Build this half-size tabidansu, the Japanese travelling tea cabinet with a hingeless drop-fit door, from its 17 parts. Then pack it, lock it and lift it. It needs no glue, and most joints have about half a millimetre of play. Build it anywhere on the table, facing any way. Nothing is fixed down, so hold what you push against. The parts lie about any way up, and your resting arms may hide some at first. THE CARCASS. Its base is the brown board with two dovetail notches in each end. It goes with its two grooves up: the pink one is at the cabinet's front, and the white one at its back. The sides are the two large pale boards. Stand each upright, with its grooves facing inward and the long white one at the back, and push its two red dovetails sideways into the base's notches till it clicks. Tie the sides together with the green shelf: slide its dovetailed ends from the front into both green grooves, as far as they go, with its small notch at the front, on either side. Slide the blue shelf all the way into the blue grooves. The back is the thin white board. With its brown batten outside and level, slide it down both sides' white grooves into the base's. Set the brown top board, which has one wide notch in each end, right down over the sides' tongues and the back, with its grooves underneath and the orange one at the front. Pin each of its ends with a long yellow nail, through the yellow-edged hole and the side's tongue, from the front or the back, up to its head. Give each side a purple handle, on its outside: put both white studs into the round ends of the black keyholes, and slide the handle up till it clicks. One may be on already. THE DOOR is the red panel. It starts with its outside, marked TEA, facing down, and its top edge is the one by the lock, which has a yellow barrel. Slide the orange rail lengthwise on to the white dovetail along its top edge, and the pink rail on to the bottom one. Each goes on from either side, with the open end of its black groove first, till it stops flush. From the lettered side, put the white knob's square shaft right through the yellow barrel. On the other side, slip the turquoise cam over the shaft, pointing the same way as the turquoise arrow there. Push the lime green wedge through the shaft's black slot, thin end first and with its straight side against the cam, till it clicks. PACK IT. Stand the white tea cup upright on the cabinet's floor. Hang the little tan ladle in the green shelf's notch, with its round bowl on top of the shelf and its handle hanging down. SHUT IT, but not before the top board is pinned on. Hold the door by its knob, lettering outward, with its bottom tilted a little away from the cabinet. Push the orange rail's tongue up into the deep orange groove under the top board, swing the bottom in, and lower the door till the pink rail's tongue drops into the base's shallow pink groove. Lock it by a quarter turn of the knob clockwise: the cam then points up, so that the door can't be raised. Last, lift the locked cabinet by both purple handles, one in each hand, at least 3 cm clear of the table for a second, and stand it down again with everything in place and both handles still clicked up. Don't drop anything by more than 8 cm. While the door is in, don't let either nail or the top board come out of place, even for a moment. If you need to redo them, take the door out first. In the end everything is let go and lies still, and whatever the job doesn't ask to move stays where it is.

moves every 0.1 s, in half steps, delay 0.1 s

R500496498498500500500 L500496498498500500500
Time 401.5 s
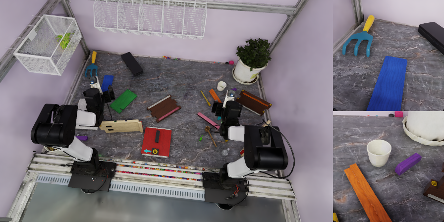C560 R586706379522541588597491479089 L418702397484532593598497518089

R499492494496500500500 L500494496496500500500
R499488492492500501500 L499488494494500501500
R499478494494500501500 L500480496494500501500
R497476492492498503500 L502478498494502501500
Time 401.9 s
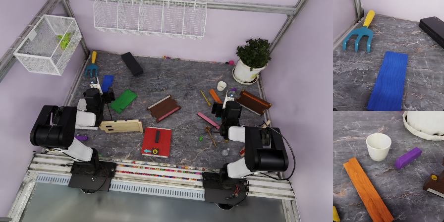C560 R586707377522545587597491480089 L418703396484536592598498518089

R493480491488498503500 L504482500492504499500
R496464478481498508500 L507476491486506500500
R499446470475498513500 L508466483478508498500
R507412455472500515500 L507444475474510499500
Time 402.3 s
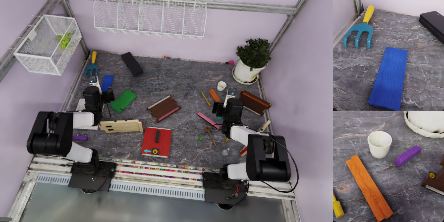C560 R586703376521550584598491481089 L419701394485541590599499517089

R513398440464504518500 L504432467468512498500
R516400424456504519500 L501428452458512499500
R514410412448504520500 L497428436449514498500
R516416406446504520471 L497424422441514497500
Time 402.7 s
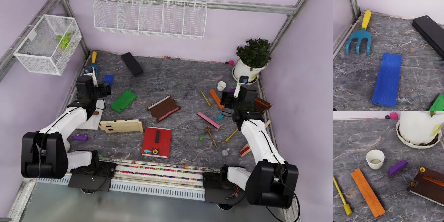C560 R590680372520557580598496479089 L419685392489549587599499513089

R513416404446504520471 L498424412437514497500
R513430422457504515484 L497422416441512497471
R510452445467504512500 L495422422447510496471
R510468461475504507500 L490432443457504497484
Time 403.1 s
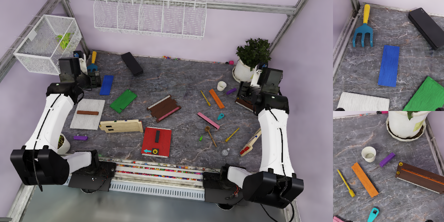C560 R595659364519569570597499475061 L418664385493564577600500508069

R513460472483504506500 L487436459468502498500
R510466481490502503500 L492466467478500498500
R504482483492500501500 L495490472484500498500
R496502484492498501500 L500510478488502497500
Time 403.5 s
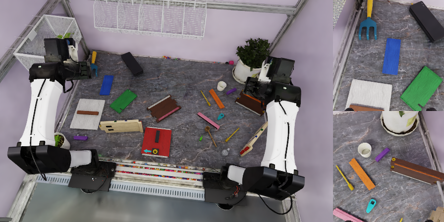C560 R597653362519573565596500472061 L416653381494572569600500508061

R495506489494498501500 L498506486492502499500
R497500492 L499498494
R497496494 L500494496
R497496494 L498492500
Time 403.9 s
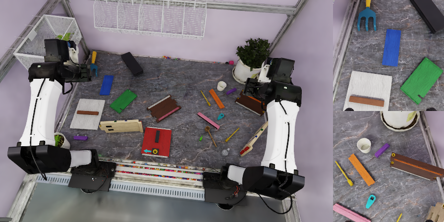C560 R597654361519575563596499472061 L416655379495576565600500508061

R498494496 L498492500
R500494498 L498496502
R500494500
R500494500
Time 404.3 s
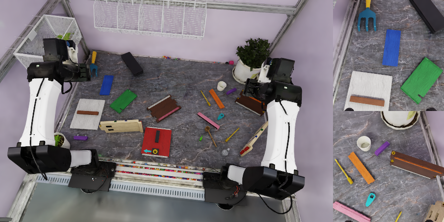C560 R597654360519576562596499472061 L416654378495576565600500507061

R500496500
R500496500
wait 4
R495510474492498501500 L501510474492502503500
R488522449484494500500 L502522447484506504500
R481534424474492499500 L503532421477508507500
R478548410468490500500 L503540403471510507500
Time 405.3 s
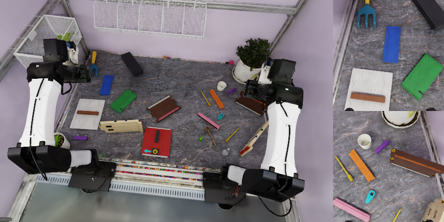C560 R596653357518576562597498474061 L416655376495578563600501506061

R478558410464490502500 L505546401468510506500
R479562406462490502500 L504552397466510506500
R479558404462490502500 L504554395466510506500
R478552410464492504500 L505548401468510504500
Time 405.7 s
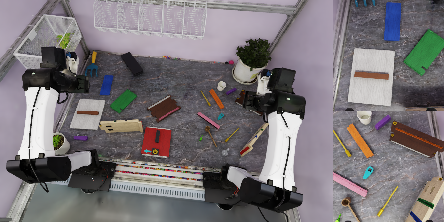C560 R593657345516583553598495479061 L416658363495584554600505501061

R478546416468492504500 L504542407472508503500
R481542424472494503500 L505538417476506503500
R484540431474496503500 L506536425478506500500
R485536441478498502500 L505532435482504500500
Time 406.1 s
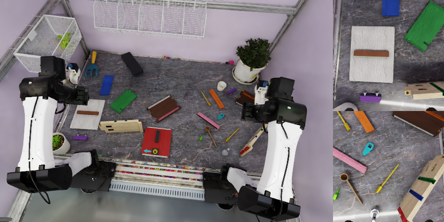C560 R590661334514588546598494483061 L416662351495589546600507497061

R491532459480498502500 L503526453484502500500
R494530464482500502500 L503526459486502500500
R494528468484500502500 L504524463488502499500
R494526468484500502500 L504524463490502499500
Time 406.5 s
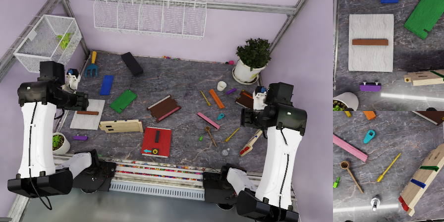C560 R588662328512590542599494485061 L417663346496590542600507496061

R494524468486500502500 L504522463490500499500
R495524470486500502500 L504522465490500499500
R497526470486500502500 L504522465490500499500
R497526472486500502500 L503522470490500499500
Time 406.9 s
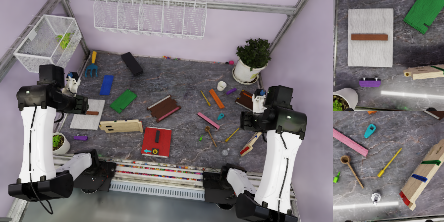C560 R587663325512590541599494485061 L417664343496591541600507496061

R498524478486502502500 L503520473490500499500
R498522484488500501500 L502518480490500499500
R499520488488502501500 L502518484492500499500
R501520488488502501500 L502518484492500499500
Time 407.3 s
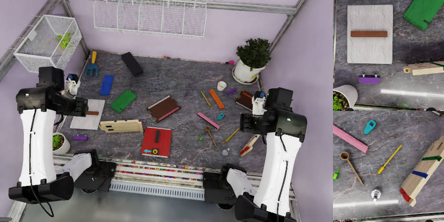C560 R587664324512591540599494485060 L417664341495591541600507496061

R501520488488502501500 L502516484492500499500
R501520488488502501500 L501514488494500499500
R501516490490500501500 L501508492
R501512494492500501500 L502504496
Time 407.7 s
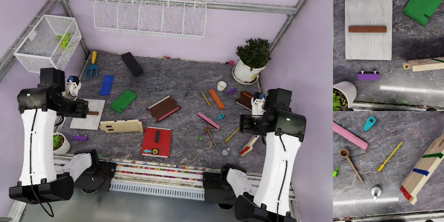C560 R587665323511592538599494485060 L417666339496592538600506496061

R502506498
hold
hold
hold
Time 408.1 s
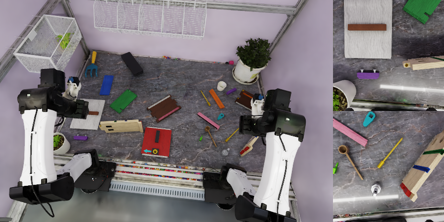C560 R587666322511593536599494485060 L417667339496593537600506496061

hold
R499496508498490498471
R496494517494480497471
R491488529489466495485
R488482538489456493500
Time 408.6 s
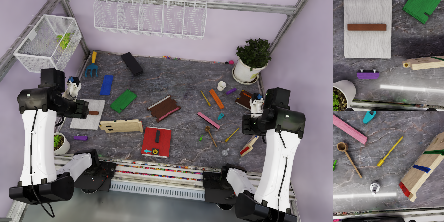C560 R587666323510594533599493490032 L417667339496593537600506495061

R482478550493448493500
R476480559495444494500
R471480566500442496500
R468484572502440498500
